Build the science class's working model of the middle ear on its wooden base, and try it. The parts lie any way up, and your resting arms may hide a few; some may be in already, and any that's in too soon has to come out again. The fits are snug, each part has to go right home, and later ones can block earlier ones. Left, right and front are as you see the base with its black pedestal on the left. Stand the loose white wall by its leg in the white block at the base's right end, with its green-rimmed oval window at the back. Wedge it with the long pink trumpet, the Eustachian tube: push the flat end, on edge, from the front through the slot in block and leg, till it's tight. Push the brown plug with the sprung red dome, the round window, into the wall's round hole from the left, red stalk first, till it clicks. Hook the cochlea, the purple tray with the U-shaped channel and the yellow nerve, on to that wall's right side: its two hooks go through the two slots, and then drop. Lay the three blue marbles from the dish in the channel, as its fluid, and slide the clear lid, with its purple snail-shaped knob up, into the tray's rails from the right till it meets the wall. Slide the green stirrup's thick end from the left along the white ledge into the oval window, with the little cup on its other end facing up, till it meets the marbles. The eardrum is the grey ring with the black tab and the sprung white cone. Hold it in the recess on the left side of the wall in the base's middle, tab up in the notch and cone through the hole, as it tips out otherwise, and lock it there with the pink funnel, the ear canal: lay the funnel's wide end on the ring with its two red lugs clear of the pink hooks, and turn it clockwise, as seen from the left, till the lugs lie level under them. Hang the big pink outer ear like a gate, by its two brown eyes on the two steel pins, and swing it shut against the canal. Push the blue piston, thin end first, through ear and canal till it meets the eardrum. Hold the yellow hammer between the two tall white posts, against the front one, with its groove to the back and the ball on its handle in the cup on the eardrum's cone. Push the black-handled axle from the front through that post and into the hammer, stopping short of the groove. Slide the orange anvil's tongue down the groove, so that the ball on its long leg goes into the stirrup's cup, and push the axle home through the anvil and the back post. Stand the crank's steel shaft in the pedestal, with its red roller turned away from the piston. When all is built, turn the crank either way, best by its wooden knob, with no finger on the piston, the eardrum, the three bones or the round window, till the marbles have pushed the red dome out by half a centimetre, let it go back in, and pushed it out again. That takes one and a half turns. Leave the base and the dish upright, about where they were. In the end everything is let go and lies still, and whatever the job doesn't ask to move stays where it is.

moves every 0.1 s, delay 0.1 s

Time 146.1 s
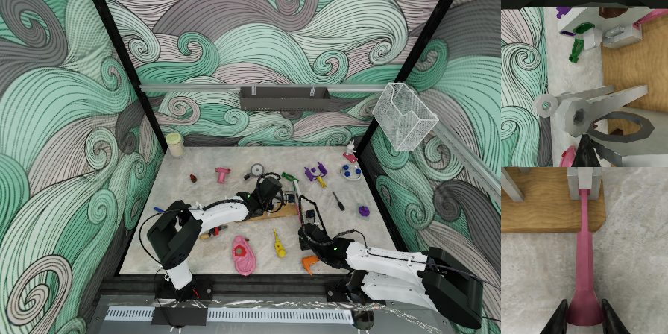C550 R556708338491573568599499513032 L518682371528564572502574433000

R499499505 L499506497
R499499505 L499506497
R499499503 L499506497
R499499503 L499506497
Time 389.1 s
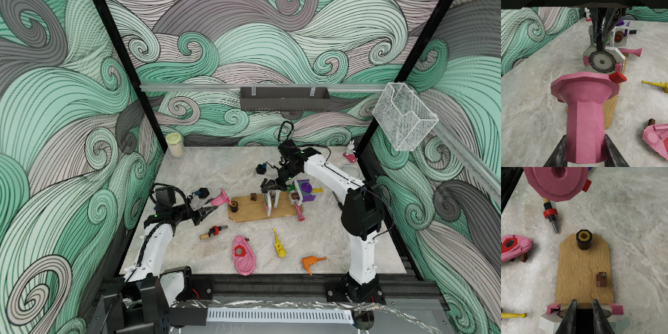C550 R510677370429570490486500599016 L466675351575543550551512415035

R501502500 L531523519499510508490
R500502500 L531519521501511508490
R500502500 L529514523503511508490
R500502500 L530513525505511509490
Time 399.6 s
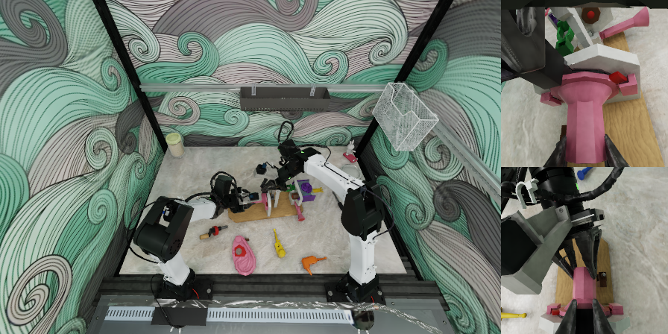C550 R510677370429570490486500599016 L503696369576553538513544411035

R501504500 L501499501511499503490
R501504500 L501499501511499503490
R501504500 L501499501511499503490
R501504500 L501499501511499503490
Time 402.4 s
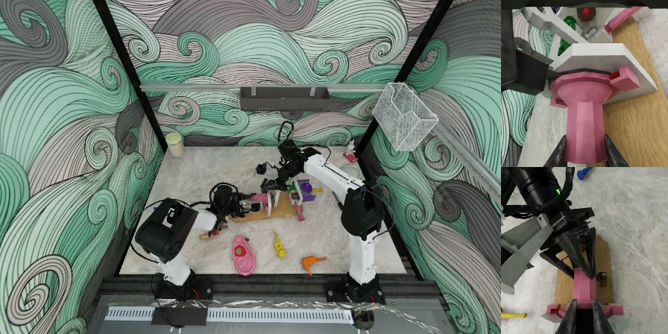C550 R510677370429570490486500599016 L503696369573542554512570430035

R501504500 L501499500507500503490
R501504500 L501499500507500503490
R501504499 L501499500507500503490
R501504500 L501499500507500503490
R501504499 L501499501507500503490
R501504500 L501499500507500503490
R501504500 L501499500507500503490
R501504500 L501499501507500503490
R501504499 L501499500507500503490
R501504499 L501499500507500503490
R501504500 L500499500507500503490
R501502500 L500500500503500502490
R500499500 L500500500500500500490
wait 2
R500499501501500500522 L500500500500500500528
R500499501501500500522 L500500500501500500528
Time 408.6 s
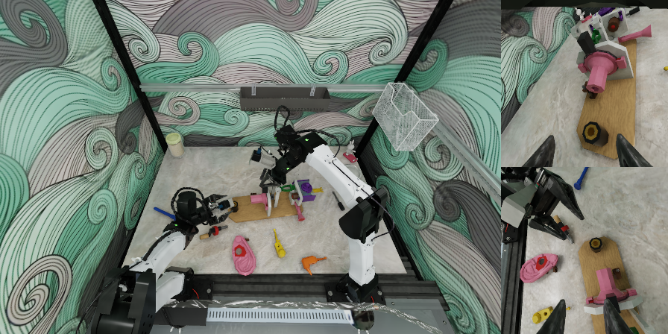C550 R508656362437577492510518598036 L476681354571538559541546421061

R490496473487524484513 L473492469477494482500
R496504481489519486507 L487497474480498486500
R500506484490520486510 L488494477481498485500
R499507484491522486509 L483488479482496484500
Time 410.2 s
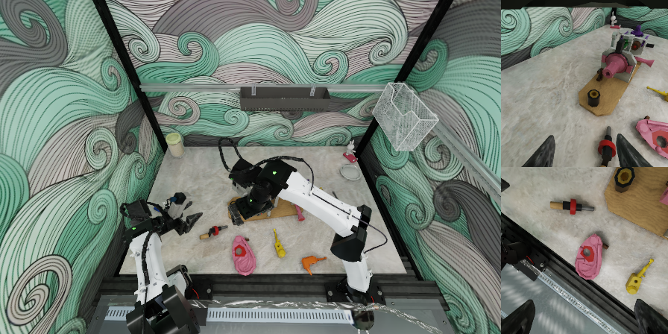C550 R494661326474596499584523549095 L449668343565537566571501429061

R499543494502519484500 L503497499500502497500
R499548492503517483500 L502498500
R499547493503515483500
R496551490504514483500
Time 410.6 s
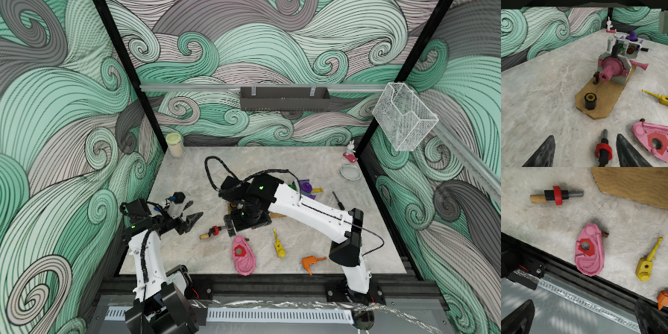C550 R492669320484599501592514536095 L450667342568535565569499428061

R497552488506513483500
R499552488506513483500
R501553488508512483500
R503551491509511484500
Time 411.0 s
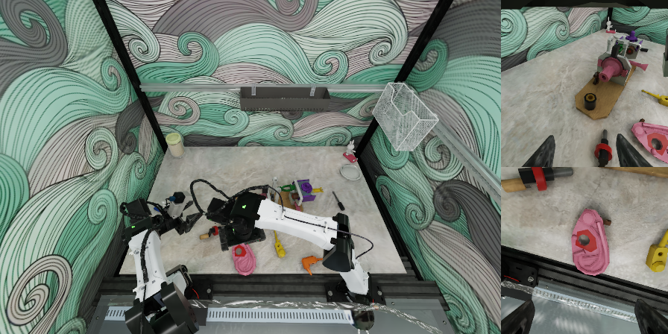C550 R490678313494600503596505528095 L450667342568535565569499428061

R505548494509510484500
R506542497509509486500
R506534503508506488500
R508530504508505489500
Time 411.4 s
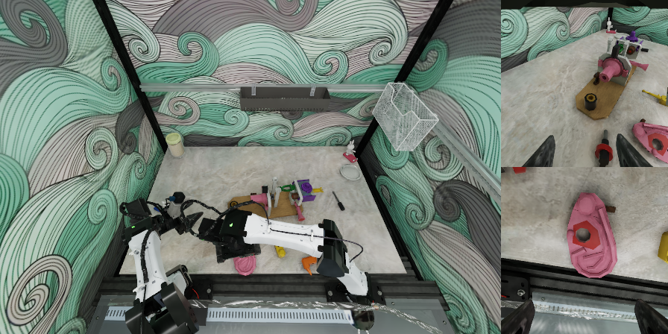C550 R489688307503600506598496519095 L450667343567535565569500428061

R509529504508504489500
R509530503508503489500
R510530502508502488500
R510530503507502489500
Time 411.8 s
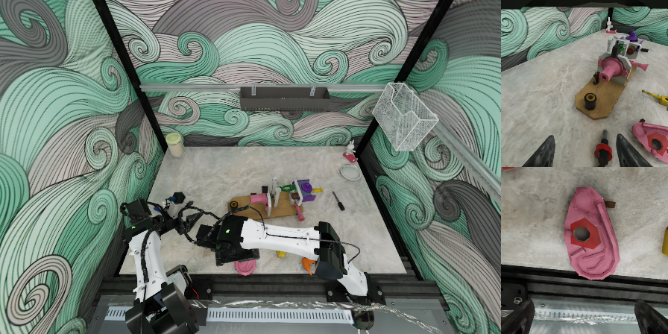C550 R488691306505600508599493515095 L450668343568535565570499428061

R510528504507502489500
R511528504507501489500
R510527504507501489500
R511525505507500489500
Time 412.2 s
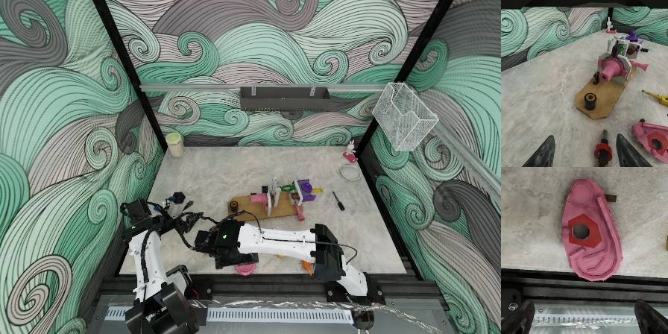C550 R488693304508599509599491513095 L450668343568535565570499428061

R511522507506500490500
R511520509506500491500
R511519509506500491500
R511519509506499491500
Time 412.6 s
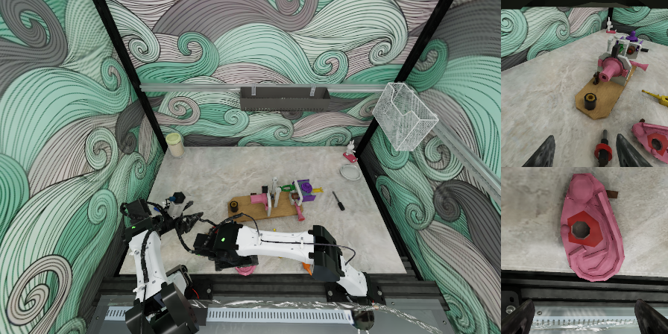C550 R488695304509599510599490512095 L450668343568535565570499428061

R510516508505499492500
R507510505504499494500
R504503503503499497500
R502499501
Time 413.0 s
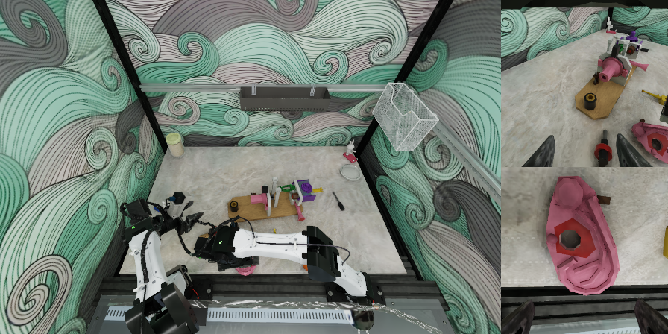C550 R491699306515598514598483512095 L450668343568535565570499428061

R502498500
R502498499
R501499499
R501499499
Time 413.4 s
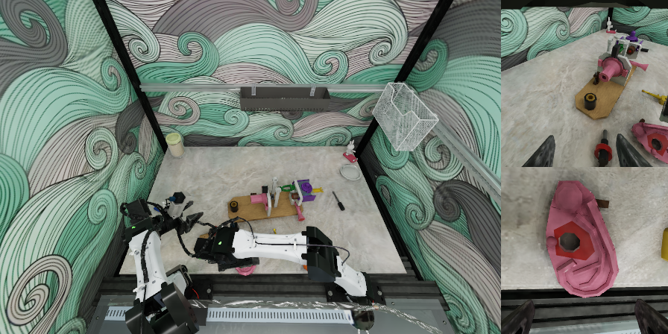C550 R491699306516597516598482512095 L450668343568535565570499428061

hold
hold
hold
hold
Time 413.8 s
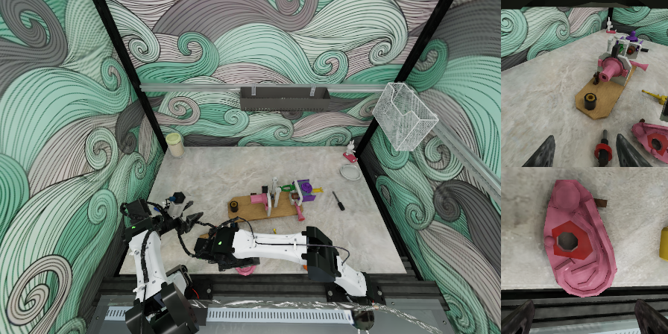C550 R491699306517597516597481512095 L450668343567535565570499428061

hold
R500503501
R500506502
R501510503499501500500
R501512504
R499513504
R498514503500501501500
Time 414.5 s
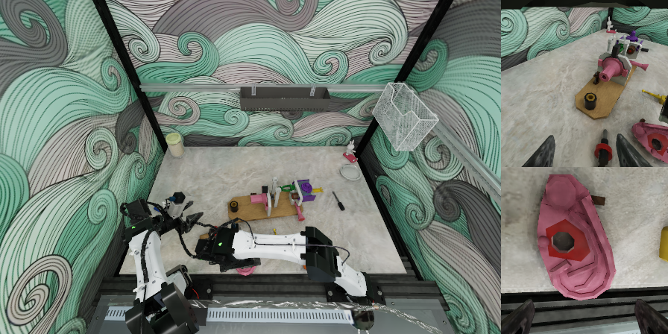C550 R492701306518597515597480512095 L450668343567535565570499428061

R497513504
R497513505
R499516505501500501500
R499516506
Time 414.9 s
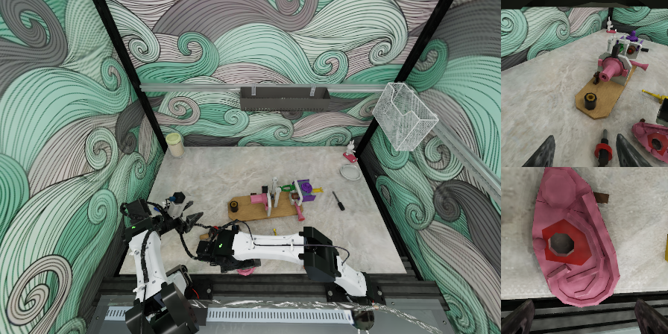C550 R493705306519597515597479512095 L450668343567535565570499428061

R498512506
R497510507
R498511507501501501500
R499511507
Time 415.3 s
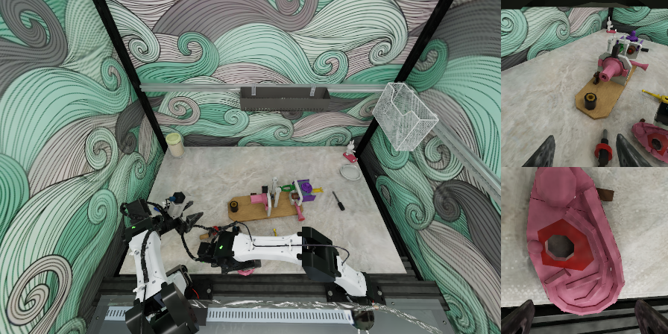C550 R493707306518597515597480512095 L450668343567535565570499428061

R500513508
R501514508
R501514507
R500511507
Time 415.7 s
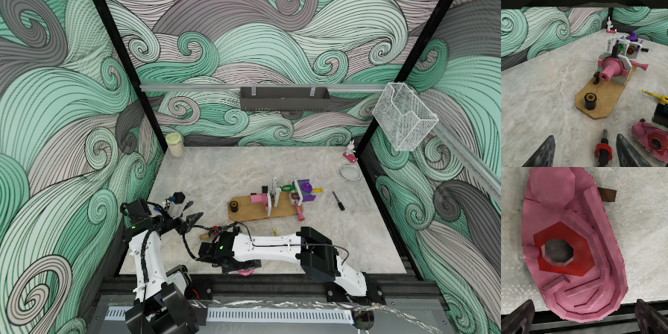C550 R494709307519597515597479512095 L450668343567535565570499428061

R498508506
R498507506
R499506506
R499506506
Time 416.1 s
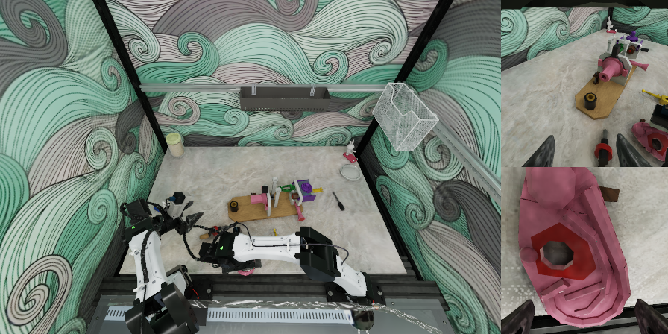C550 R493710307518597515597480512095 L450668343567535565570499428061

R499506506
R500505505
R501504503
R500501501
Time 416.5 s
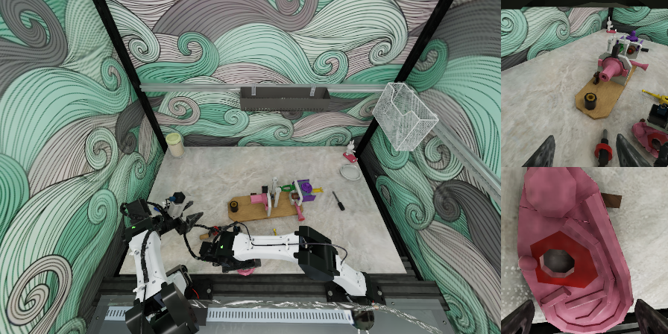C550 R493711308519597516597480511095 L450668343567535565570499428061

hold
hold
hold
R500499500500500499460
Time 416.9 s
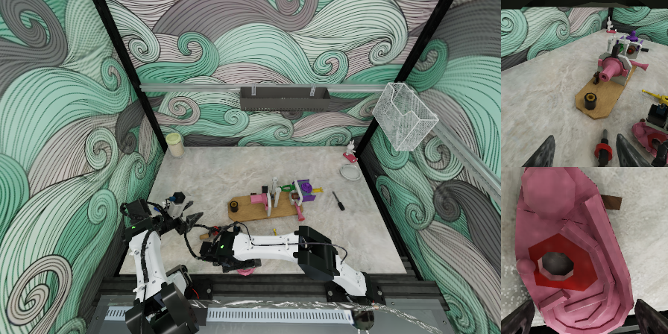C550 R493712308518597516597480511095 L450668343567535565570499428061

R500499500500500499460
R499499500500500499460
R499499500500500500460
R500499500500500500460
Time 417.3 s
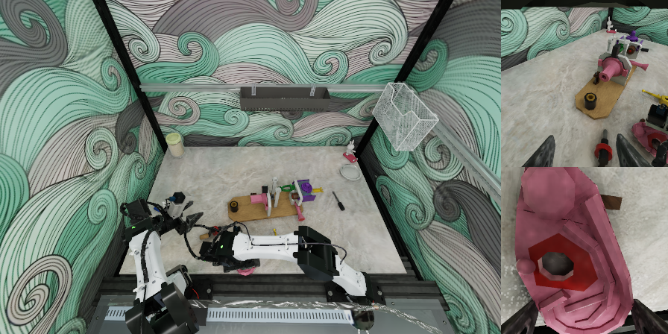C550 R493712308519597516597479511088 L450668343567535565570499428061

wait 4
R500490500
R501480500
R501473500
R501468500
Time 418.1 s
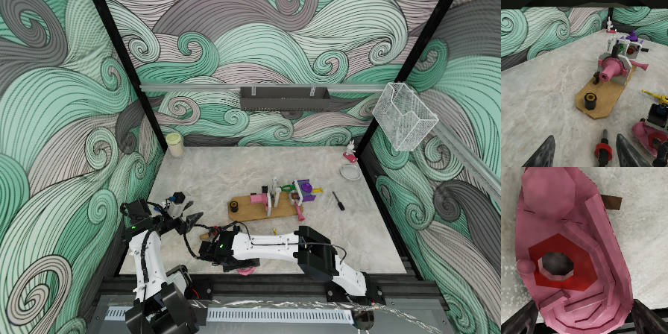C550 R493709308519597516597479511088 L450668343567535565570499428061

R502468503497502506490 L501487503499502504500
R504469505493503512490 L503475507498504508500
R509467508490505516490 L504461511500506513500
R508461509489505520490 L506456512502507515500
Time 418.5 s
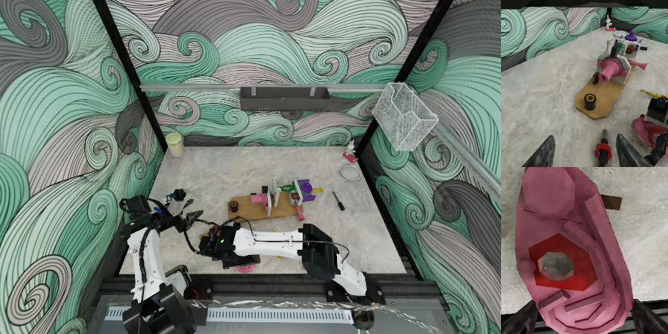C550 R495705310517598511598482509088 L451661345568539562567503426061

R503460507490504522490 L506464510500507514500
R504460507488504523490 L509462509502508516500
R508460507487504524490 L512459510503509519500
R511458509485505526490 L517458508506510521500
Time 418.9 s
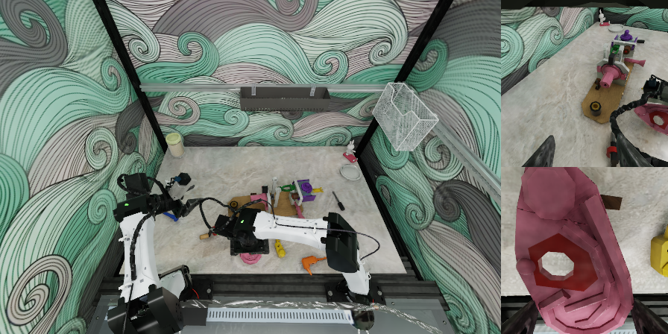C550 R499697315503600502600497503088 L454649348567546558559514420061

R511455510485505527490 L519460506507511522500
R507453510486505529490 L519470503507510522500
R505453509487504530490 L519476503507510522500
R505454509487503530490 L520485501507510521495
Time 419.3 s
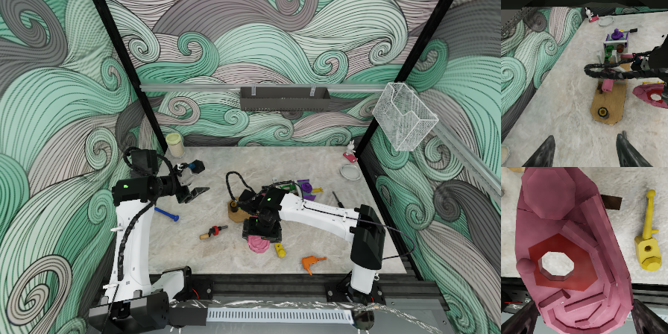C550 R508686322480597489598519490088 L463633350565556552539535415061

R506454510488503530490 L520489500508510521495
R506453512489503530490 L520496498508510521494
R507453511490503530490 L520498498509510521500
R507454511492503529490 L521503498510510521495
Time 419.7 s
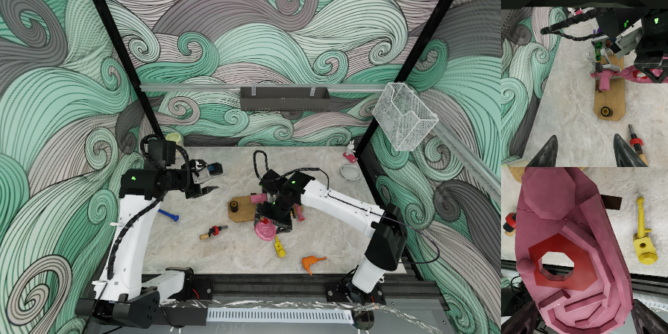C550 R513678329461590482591535478088 L472631348561563548520546413055

R508455510493503528490 L520506499511510520500
R505459507494502525490 L520509500512510520500
R504462504495501523490 L521511501514510519500
R499469497497498518490 L523514501515510518494
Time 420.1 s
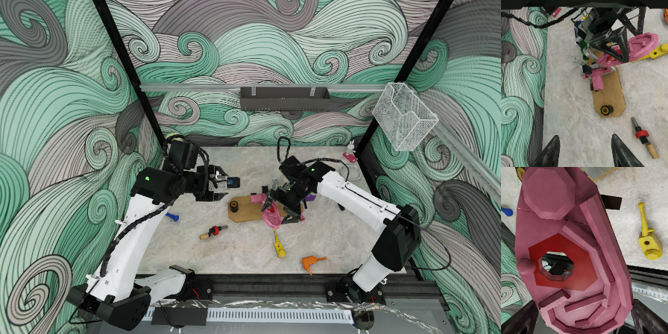C550 R518670337443579480580549465088 L482634343555571543494556417052

R495473492499496515490 L523517501516510517494
R493476489501496512490 L523516500517510516494
R493477491502496511490 L523513499519510515500
R494478491502497510490 L523511497520511513500
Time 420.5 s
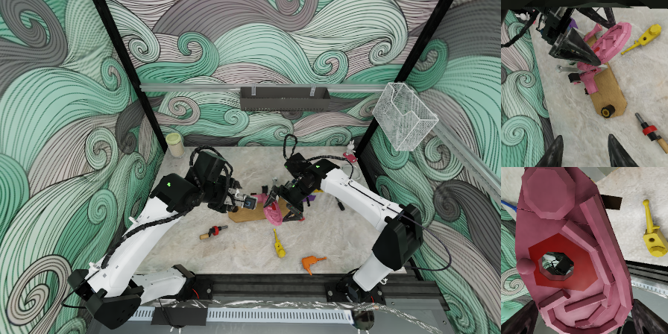C550 R519668337439576478578551463088 L490642339550576542473559424044

R494479492502497510490 L523511495521511512500
R495481493502497509490 L523510492521511511500
R496488495501498507490 L524508490521511510500
R496496499500499504490 L523505489521511508500
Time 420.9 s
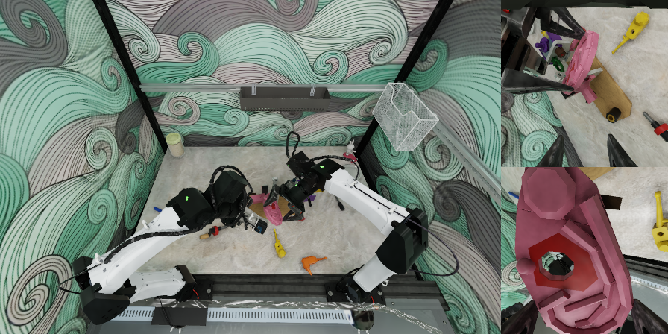C550 R518663335434572478574558466088 L499651331545577545448564443044

R497501501 L521502489520510506500
R498502502 L515498495516507503500
R499502502 L514493497514505501500
R500503501 L514491497513505500500
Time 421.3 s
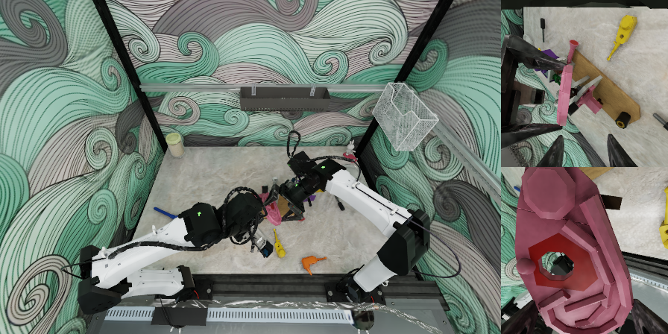C550 R517662335433570477573559466088 L504654326546575548437565458044

R500503501 L514491495512505499500
R500503501 L513492495510504499500
L509492499509502498500
L508490500508501498500
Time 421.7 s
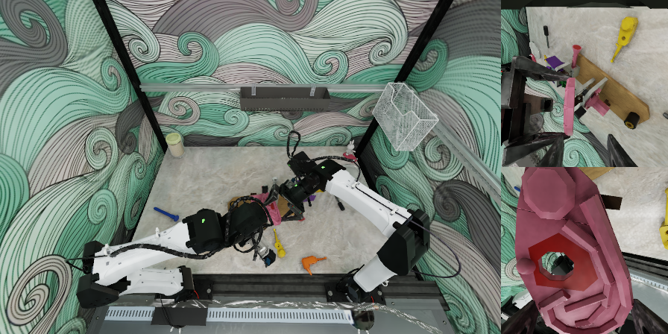C550 R517662335433570478573559467088 L508654322548572551433567468044

L508491500507502498500
L508490498507502498500
L509491498507502497500
L509491498507502497500
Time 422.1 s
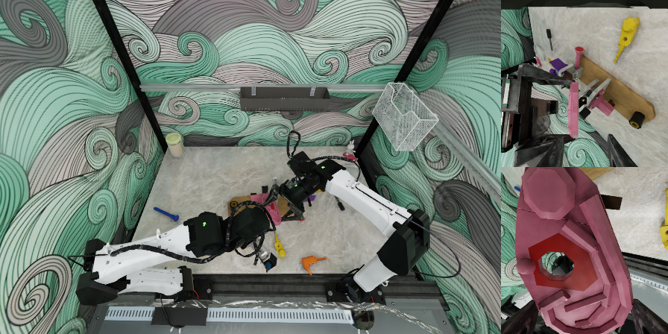C550 R517662335433570478573559467088 L509653320549570552431568474044

L506492501505501497500
L505491503504500497500
L504492504504499497500
L504492504504499497500
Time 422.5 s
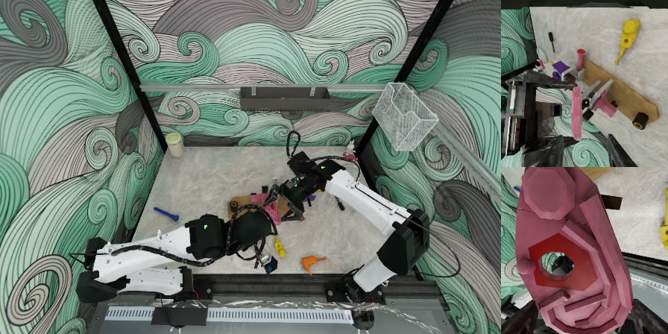C550 R517663335433571477573559466088 L510653319550569552431568476044

L504492503503499497500
L504492503503499497500
L503493503503499497500
L503494502502499498500
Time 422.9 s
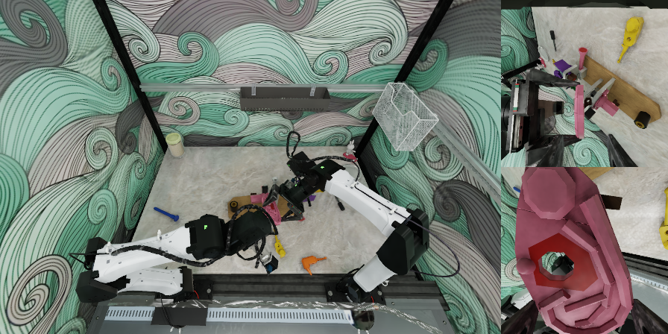C550 R517663335433571477573559466088 L510653320550568554431569477044

L502496501
L500498500
hold
hold
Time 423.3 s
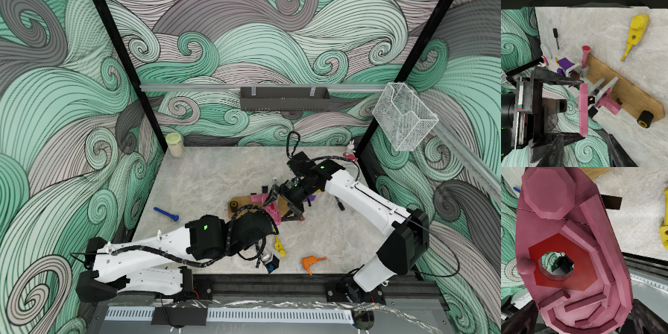C550 R517663335433571477573559466088 L511652320550566555432570477044

L506503506500500498500
L512507512
L512508511
L511516511
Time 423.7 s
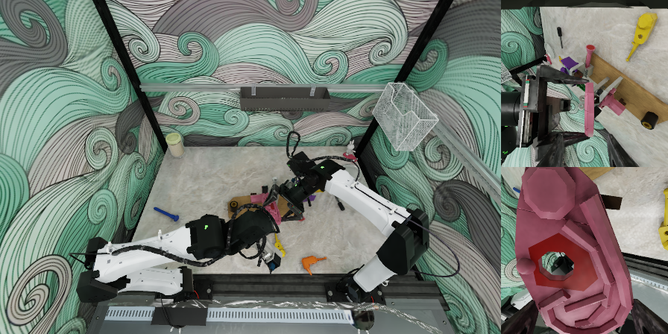C550 R517663335433571477574559466088 L513651322552564556434572478044

L510519509498502502500
L509520509498501503500
L507516507498501502500
L506515506498501502500
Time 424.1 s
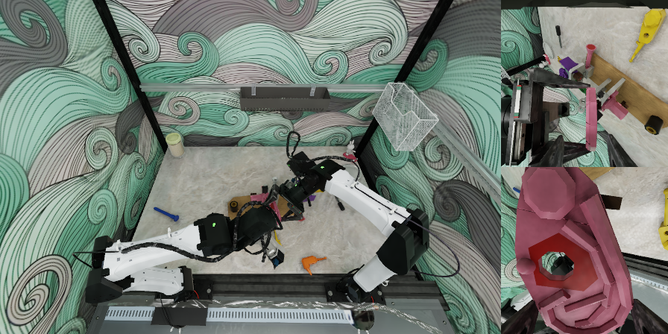C550 R517663335433571477574559466088 L516655325551565556434571478044

L505514506498501502500
L505515506497501502500
L505516506497501503500
L505516506497501502500
